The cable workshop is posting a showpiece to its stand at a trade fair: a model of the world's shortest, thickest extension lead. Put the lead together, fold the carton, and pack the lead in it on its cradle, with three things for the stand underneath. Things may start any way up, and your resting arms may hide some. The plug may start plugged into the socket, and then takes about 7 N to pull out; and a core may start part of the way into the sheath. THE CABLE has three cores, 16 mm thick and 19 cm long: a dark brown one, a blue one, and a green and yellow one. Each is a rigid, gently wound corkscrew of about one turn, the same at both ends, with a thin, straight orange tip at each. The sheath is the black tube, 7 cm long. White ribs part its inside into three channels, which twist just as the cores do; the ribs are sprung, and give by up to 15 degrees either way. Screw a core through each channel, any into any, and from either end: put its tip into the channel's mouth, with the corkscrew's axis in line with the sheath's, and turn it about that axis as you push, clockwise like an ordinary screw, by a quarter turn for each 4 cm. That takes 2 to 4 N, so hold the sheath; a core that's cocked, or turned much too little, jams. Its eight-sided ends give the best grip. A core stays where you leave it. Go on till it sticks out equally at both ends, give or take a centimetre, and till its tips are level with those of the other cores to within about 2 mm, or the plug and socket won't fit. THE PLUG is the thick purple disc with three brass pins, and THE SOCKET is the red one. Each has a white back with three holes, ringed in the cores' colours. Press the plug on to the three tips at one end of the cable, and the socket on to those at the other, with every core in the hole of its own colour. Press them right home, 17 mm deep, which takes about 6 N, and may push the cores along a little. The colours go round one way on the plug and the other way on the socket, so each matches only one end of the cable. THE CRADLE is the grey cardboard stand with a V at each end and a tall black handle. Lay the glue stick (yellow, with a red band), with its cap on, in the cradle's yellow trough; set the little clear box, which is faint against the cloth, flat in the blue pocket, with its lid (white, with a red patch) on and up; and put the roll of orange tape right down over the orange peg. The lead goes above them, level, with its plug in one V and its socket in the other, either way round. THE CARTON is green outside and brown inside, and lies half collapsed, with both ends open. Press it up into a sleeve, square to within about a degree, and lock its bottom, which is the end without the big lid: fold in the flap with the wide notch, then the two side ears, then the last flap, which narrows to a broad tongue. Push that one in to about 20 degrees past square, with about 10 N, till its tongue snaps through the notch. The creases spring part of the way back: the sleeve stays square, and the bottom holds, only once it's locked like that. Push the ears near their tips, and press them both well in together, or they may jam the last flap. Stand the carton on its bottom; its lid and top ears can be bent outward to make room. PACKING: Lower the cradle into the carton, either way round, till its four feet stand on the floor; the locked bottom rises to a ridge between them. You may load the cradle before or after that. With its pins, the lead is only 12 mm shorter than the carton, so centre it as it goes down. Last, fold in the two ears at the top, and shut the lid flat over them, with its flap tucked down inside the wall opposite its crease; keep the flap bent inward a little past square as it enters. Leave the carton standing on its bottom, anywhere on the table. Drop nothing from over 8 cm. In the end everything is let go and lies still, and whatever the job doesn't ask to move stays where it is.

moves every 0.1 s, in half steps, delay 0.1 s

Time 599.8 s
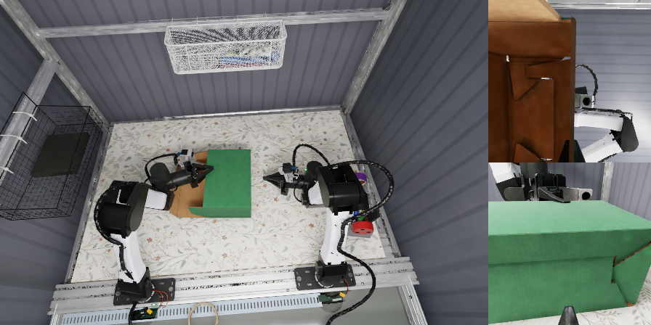C560 R514724362401504515515498599000 L468712369594500535501400499003

R514508503496506500500 L496510500496496500499
R514508503496506500500 L496510500496496500499
R514508503498506500500 L496510500496496500499
R514508505498508500500 L496510500496496500499
R514508505498508500500 L496510500496496500499
R514510505496508500500 L496510500496496500499
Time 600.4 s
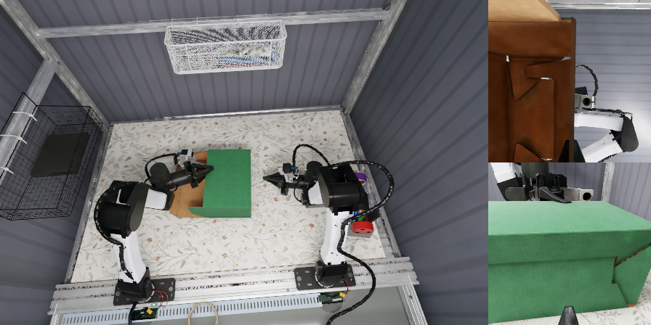C560 R514724362401503514514498599000 L468712369594500535501400499003

R514510505496508500500 L496510500496496500499
R514510505496508500500 L496510500496496500499
R514512505496508500500 L496510500496496500499
R526500529488514499524 L496486502
R537488552480520501524 L496464504498496500499
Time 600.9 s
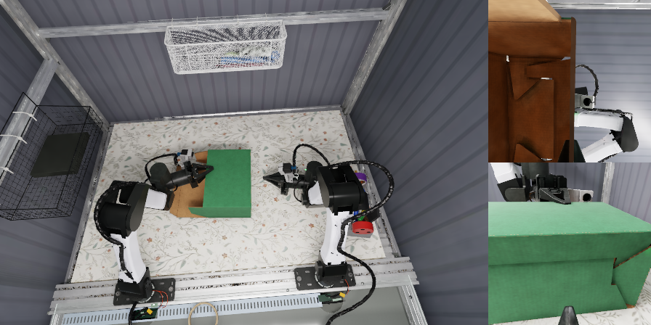C560 R515724362401503515515498599008 L468712369594500535501400499003

R550476573468526502517 L498436506502494502499
R554468583460530502500 L502408508508496504499
R545480564462526502500 L502412506514498503499
R543486562454526504500 L510402509530500510499
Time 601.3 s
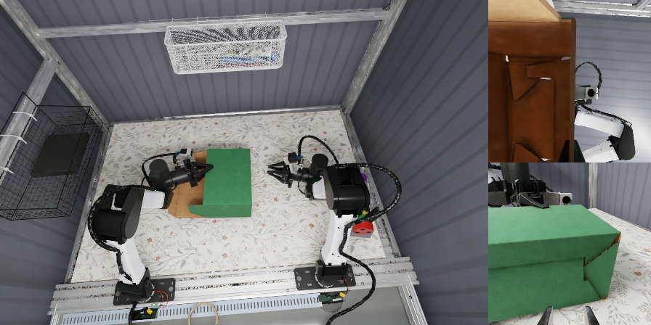C560 R520718372403504522523509597024 L468709369593506537504400508003

R547488565448526505500 L515386511547500516499
R552478573442530505500 L522370509559502523499
R556466575442530505500 L524358507569504528499
R551464567440530507500 L524348503577506528499
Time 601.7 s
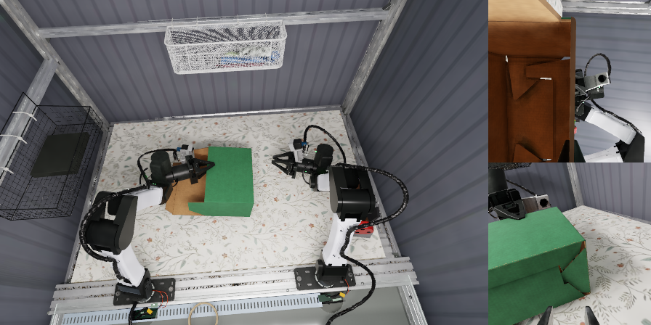C560 R525712380405507529530530590024 L471705370592517536516401505002

R540484546452524505500 L518356503573506518499
R538488542450524505500 L520348497577508518499
R536482542446524505500 L522344493579510520499
R534480540460520504500 L520346497573510514499
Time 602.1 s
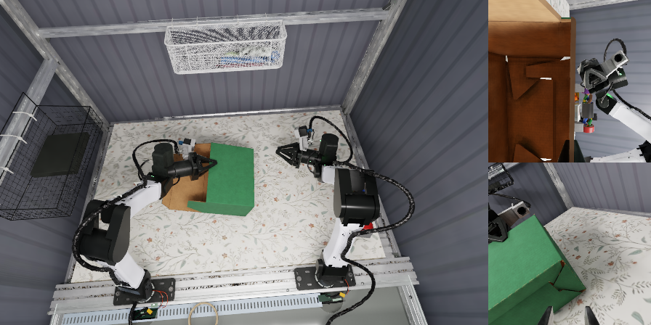C560 R528708386407512534535551579024 L473702368590527534530405495002

R529484528474516501500 L514352501570508506499
R531486526468518502500 L514354497572508508499
R530474532458520504500 L523348489573512516499
R530472532468520502500 L518348493573512512499
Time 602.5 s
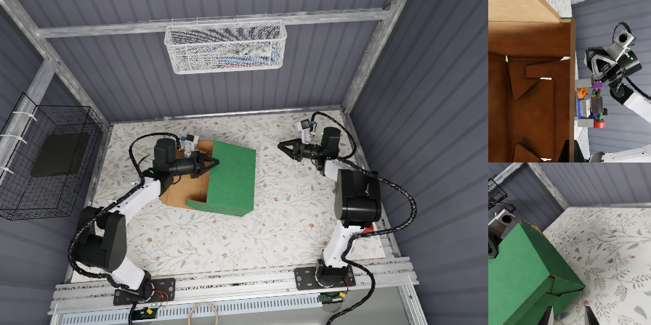C560 R529704389408515535536564568024 L475697366589533532539409486002

R530458532464520502500 L523344487577514516499
R527458523456520504500 L523350481577514520499
R525470521464518502500 L519358489571512514499
R525466517460520502500 L521356485573514518499
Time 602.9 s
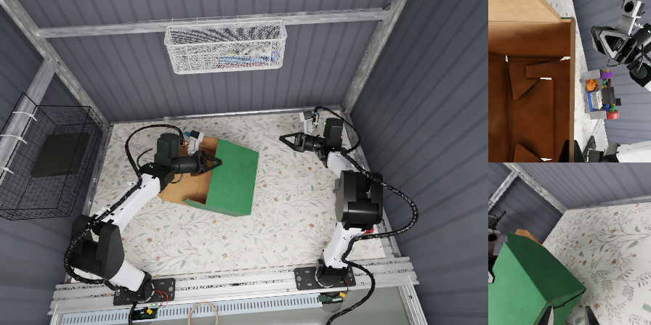C560 R530696392409519537538574555024 L479691361586542529550418472002

R521462511454520504500 L521362483571516522499
R515450511448520503500 L525364477571518530499
R510442503444520503500 L531380476568522534499
R504442494442520501500 L533398480562524535499
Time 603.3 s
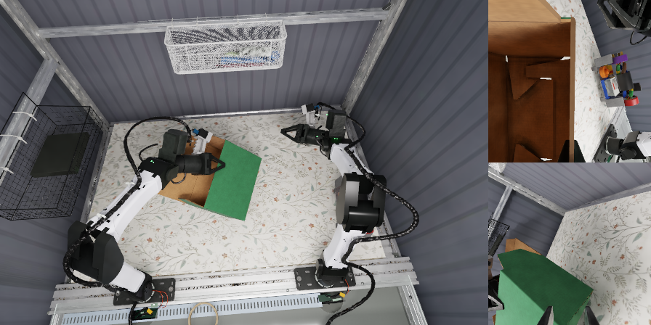C560 R531688394411524538538585536024 L482688356579556526561432459002

R503448484440520501500 L533408488558522535499
R499452476436518501500 L536418494554522533499
R496456466436518499500 L542434500550522533499
R496456460436518499500 L546444504546522532499
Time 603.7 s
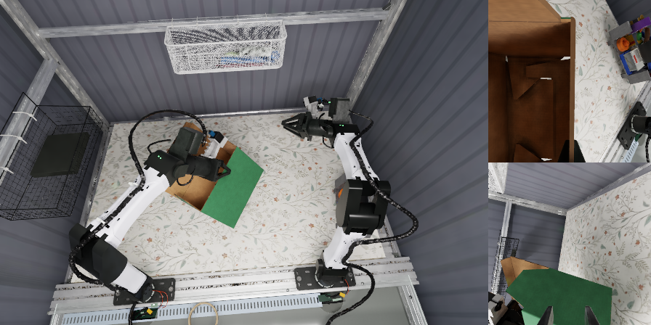C560 R530676392412532536538592510024 L487687348566573520569453444002

R496464454434520497500 L552450509544524530499
R497468448434520495500 L558452511545524528499
R499470444434520493500 L564458509543526526499
R501472440434520493500 L570462508541526524499
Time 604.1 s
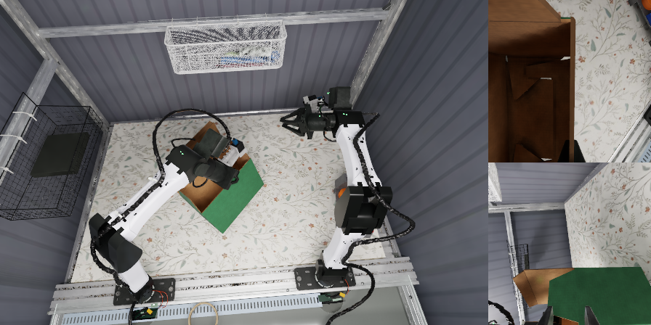C560 R527667386414541531537591482024 L493693343547587514569474432003

R507480438434522491500 L574468506539528520499
R509492438435522489500 L576470504537530516499
R512510457446518489500 L559458513534522504499
R514520467452516490500 L557454515532520496499
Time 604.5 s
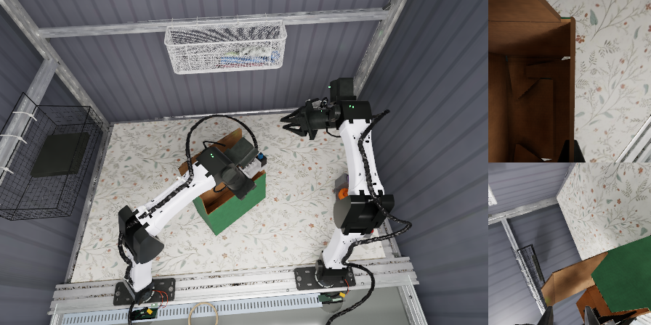C560 R526658377418550527537583459024 L501700336529595510559490420003

R515528477458514490500 L555452513530520492499
R515528485462512490500 L559450515531520490499
R513526489468510490500 L563452517529518485499
R512526493472510491500 L559456521529514479499
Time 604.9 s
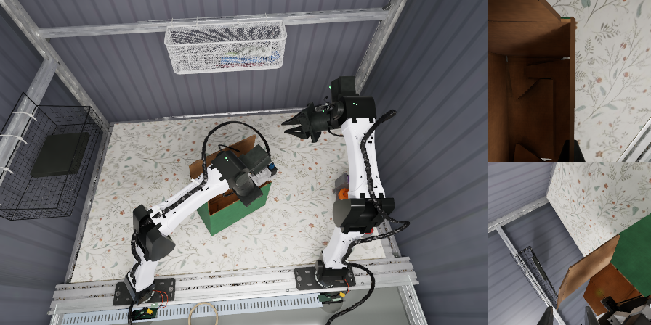C560 R527657373420555524536576446024 L503702333520598508552497415003

R512528495476508491500 L551456529529508474499
R514526499480508493500 L548456535530504470499
R514526505482506493500 L548452539530502468499
R512526509486506493500 L546452538526502467499
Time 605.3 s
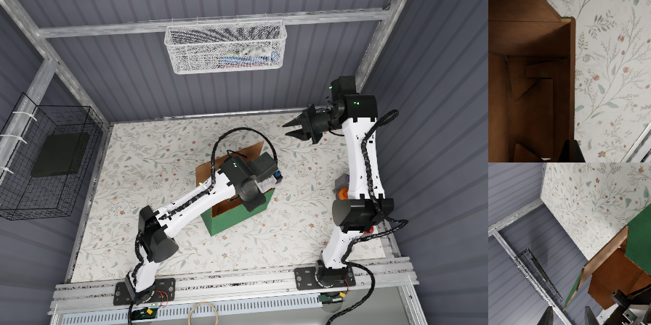C560 R527657370421558521536571440024 L504705331518598509548500412002

R511526511488504493500 L548456539526502467499
R511528511490504493500 L548456539524502467499
R511526511492504494500 L550456541524502467499
R511524513494502496500 L550458539522500469499
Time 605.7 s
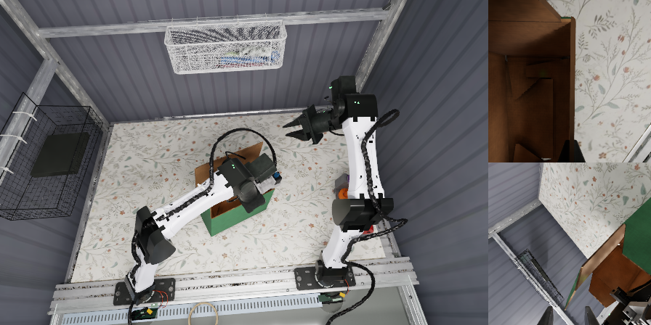C560 R527657370422558521536570438024 L504705331519598510548500412002

R509522511 L550462539518500469499
R509522511 L548462539518500469499
R509522511 L548462539520500469499
R509522511 L548462539520500471499
R509522511 L548462539520500471499
R509522511 L548462539520500471499
R507520510 L548462539520500471499
R506514506 L548462539520500471499
R504506502 L548462539520500471499
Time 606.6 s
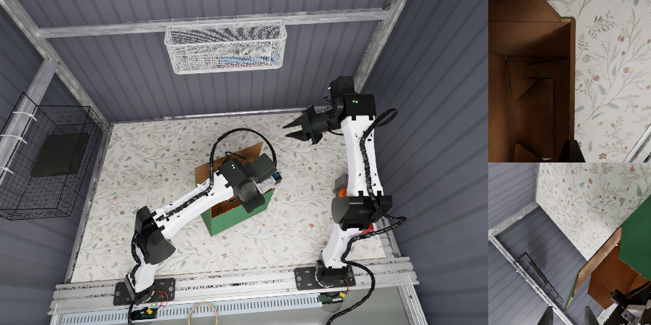C560 R527660371422560520536568436024 L504705331519598511548500412002

L544462536517500473499
L538462532515500475499
L535462526515500477499
L535464524515500479499
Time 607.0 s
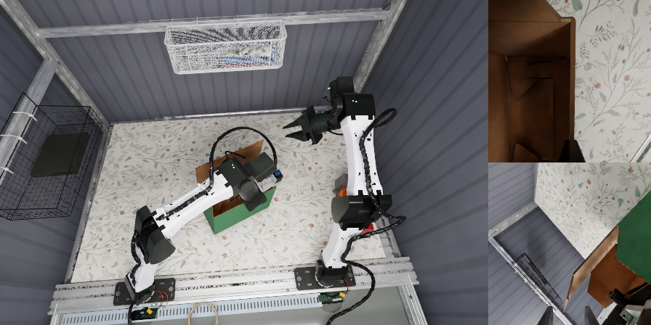C560 R528660371423560519537568436024 L505705333522597512549500413002

L535464524515500479499
L533462524515500479499
L533462524515500479499
L533462522515500479499
L533460522515500479499
L533460522515500479499
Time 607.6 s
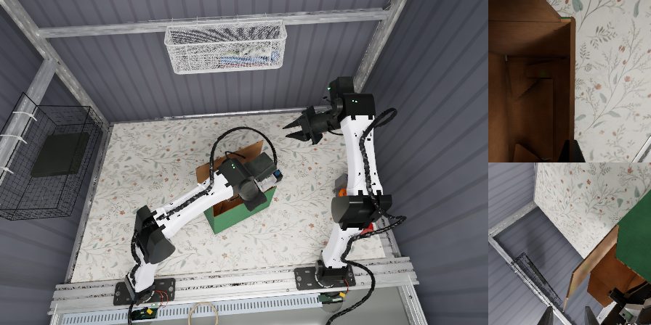C560 R528660371423560519537568437024 L506706333522597512549500413002

L533460522515500479499
L533458524515500479499
R500500500 L500500500500500500499
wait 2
L504498502
L500498502502502496499
L492500504502506492499
L480506501505512488499
L472510501507516484499
L470512498507518484499
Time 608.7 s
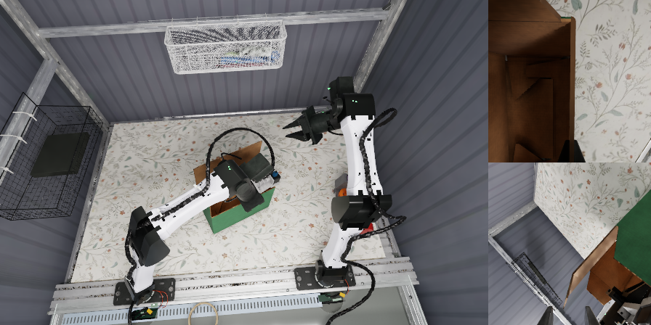C560 R528660371423560519537568436024 L503707333526596513545500411002

L478510499507516486499
L490506501504510492499
L498504502502506494499
hold
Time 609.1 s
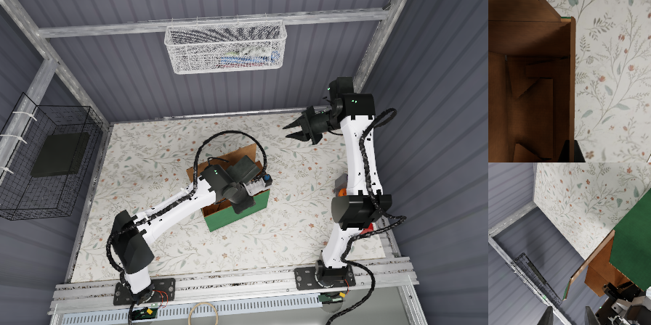C560 R528660371423560519537568436024 L499708332531594513540500408002

hold
hold
hold
hold
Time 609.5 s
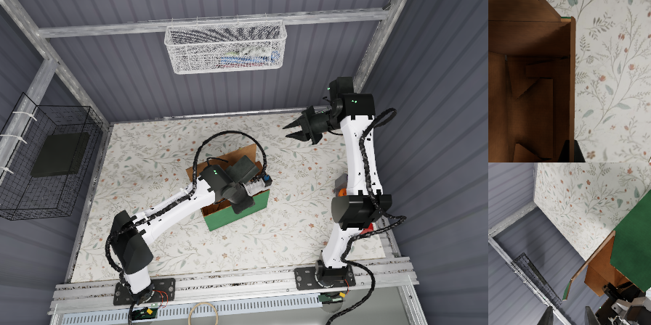C560 R528660371423560519537568436024 L499708332532594513539500408002

hold
hold
hold
R494498496
R474500491496502498500
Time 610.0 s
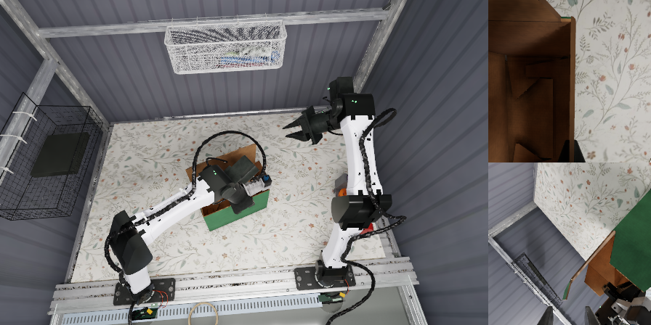C560 R528660371423560519537568436024 L499708332532594513539500408002

R449500481492504496500
R424494468490506493500
R404488459490508493500
R406486457490514495500
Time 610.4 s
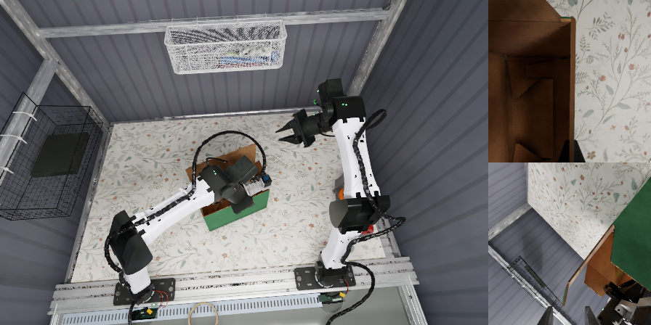C560 R518662367425564516538562431024 L499708332532594513539500408002

R418486464492518498500
R433488474494520500500
R454488490498518500500
R476488503500514502500
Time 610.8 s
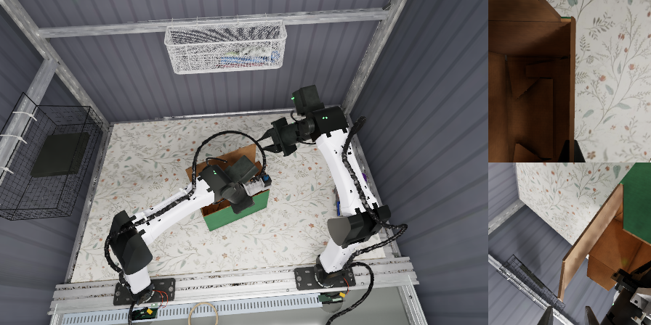C560 R506662360427566516535557426024 L499708332532594513539500408002

R491490510502510502500
R496492508504504500500
R496492504
R496490502
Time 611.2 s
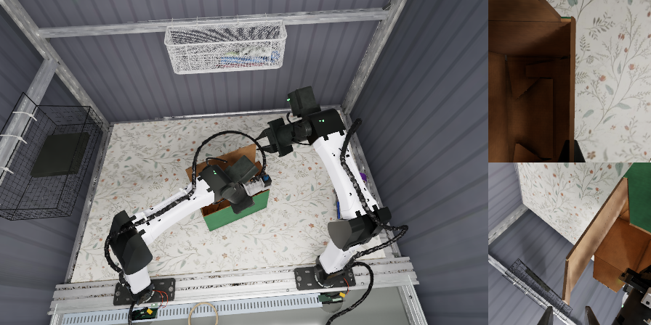C560 R505661361427566518532556424024 L499708332532594513539500408002

R496490502
R496490502
R496490502
R496490502
R496490502
R496490502
R496490502
R494490502
R496492500
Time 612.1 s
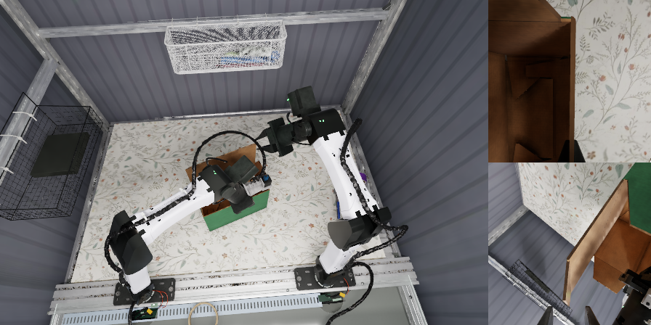C560 R505661361428566519532557425024 L499708332532594513539500408002

R496496500
hold
hold
R490510505498502498500
R481524511496502496500
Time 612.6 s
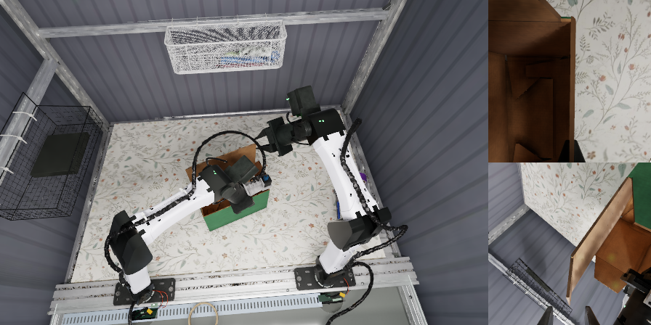C560 R504661361428566519533558425024 L499708332532594513539500408002

R471532513494502496500
R469538514492502496500
R477540517490504495500
R481546517488504495500
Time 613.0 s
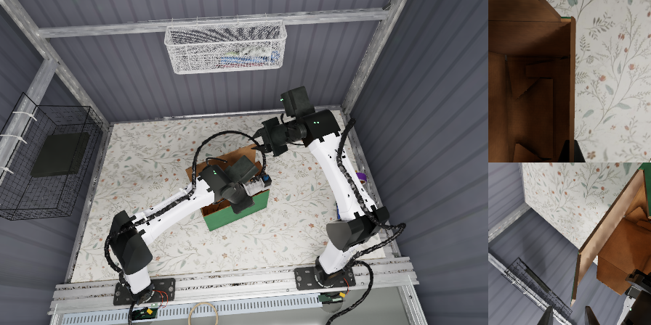C560 R500661361428566520533559426024 L499708332532594513539500408002

R483548517490504495500
R483548513490502497500
R483544513490502497500
R485540513492502498500
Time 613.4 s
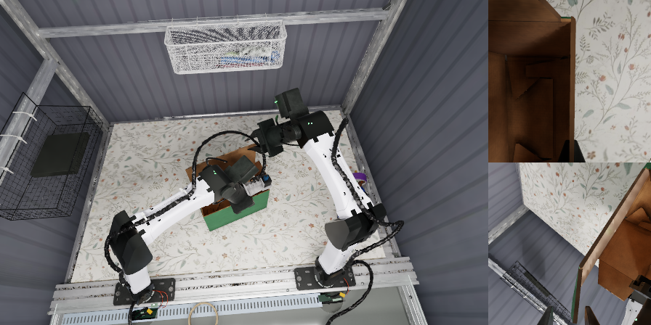C560 R498664362428567520533557425024 L499708332532594513539500408002

R489534511492502498500
R493534510492500498500
R498526504492500498500
R500520500492500500500
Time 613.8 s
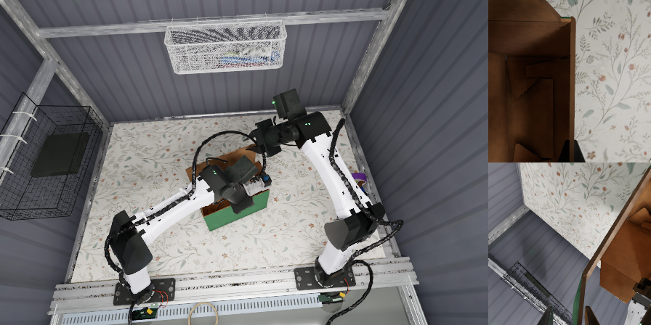C560 R497664362428566520533558425024 L499708332532594513539500408002

R500520500492500500500
R500520500492500500500
R500522500492500500500
R500522500492500500500
R500518500494500500500
R500514500
R500512500
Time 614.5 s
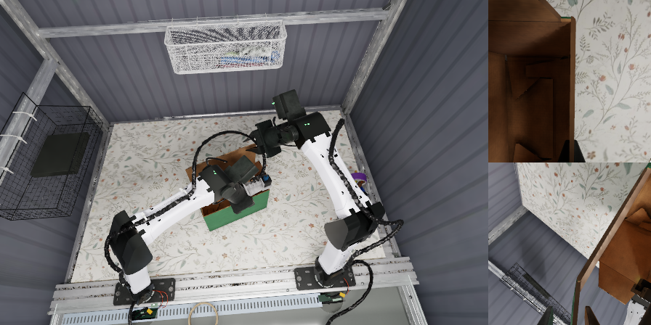C560 R497665362428567519533557424024 L499708332532594513539500408002

R500512500
R500510500
R500510500
R500510500
R500510500
R500508500
R500508500
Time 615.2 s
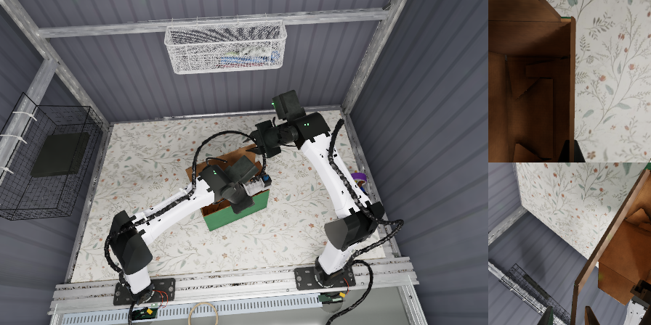C560 R497666362429567519533556424024 L499708332532594513539500408002

R500508500
R500508500
R500506500
R498506500
R498506498
R498506498
R500506500
hold
hold
R498504498
R498504498
R498504498
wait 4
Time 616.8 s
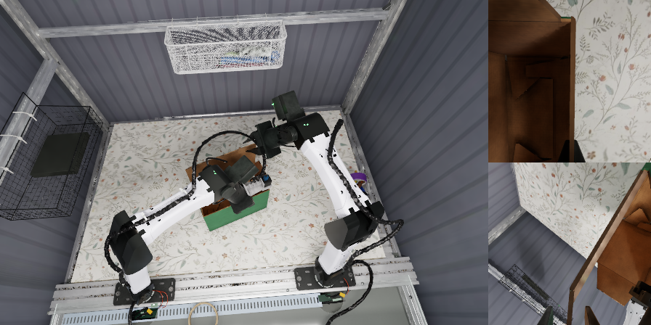C560 R497667362428567518533556424024 L499708332532594513539500408002

hold
R500500500498498500476
R500500502498500500476
R500500500500500500492
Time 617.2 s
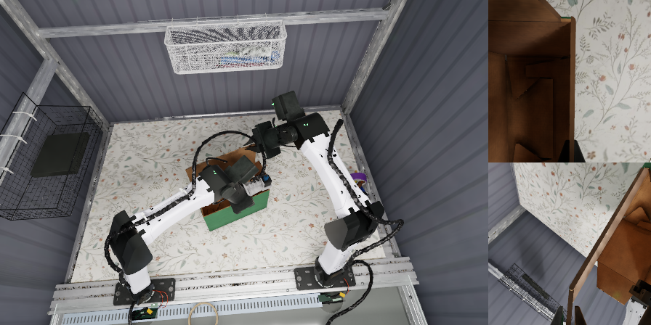C560 R497667362428567518533555424002 L499708332532594513539500408002

hold
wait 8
R495500514504500500499 L504500494496502500499
R493500524510500503499 L507502486494502500499
R486500541518500505499 L507500488
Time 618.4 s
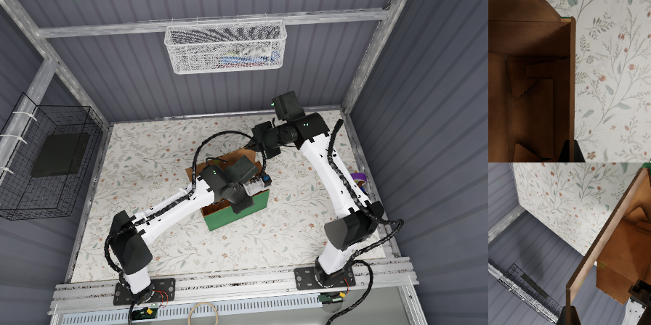C560 R497667362428567518533555424002 L499708332532594513539500408002

R479500557524502507499 L507502488
R476506567528502509499 L507500490
R474508573530502510499 L507500490
R474514571530502510499 L505500490
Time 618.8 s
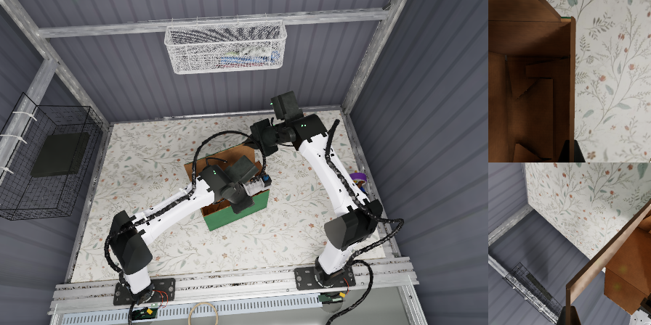C560 R494667368426562524531564429002 L499708332532594513539500408002

R477516565528502509499 L505502490
R481516557526502507499 L505500490
R484514547520502507499 L507500490
R486514539518502505499 L507500490
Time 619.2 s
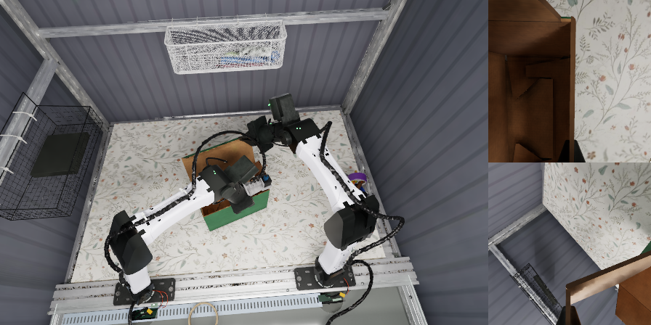C560 R492670374423557530528571436002 L499708332532594513539500408002

R488514535516502505499 L507500490
R488512533514502505499 L505500490
R493508528510502503499 L505500490
R493508526510502503499 L502500496498500500499
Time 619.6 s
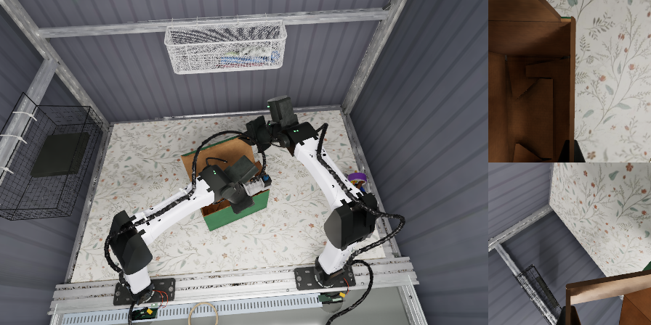C560 R491672376422554532526575439002 L499708332532594513539500408002

R493510526510502503499 L500500502
R493510526510502503499 L500500504500498500499
R493506522508502500499
R495504518506502500499
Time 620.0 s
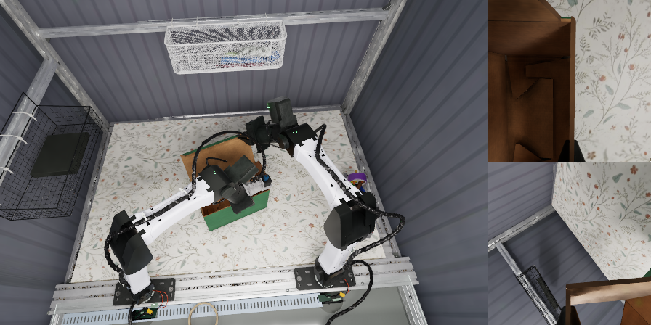C560 R490673377421552533526576441002 L499708332532594513539500408002

R495504518506502500499
R497504520506502500499
R497504520506502500499
R497504518
R495504518
R495504518
R495504518
R495504518
R495504518
R497502516
